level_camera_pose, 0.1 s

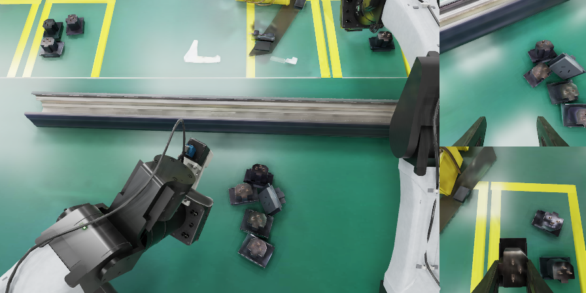R 264 616 619, 4 78 63, 100 -4 -2, 29. L -80 593 200, 31 80 51, 86 -2 -50, 55. Camera 699, -5 89 44, 100 6 0
R566654405504578563600496498029 L480648300531580551586498450055

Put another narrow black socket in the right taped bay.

R568655407502578563600498499000 L484649294528580553589499455056
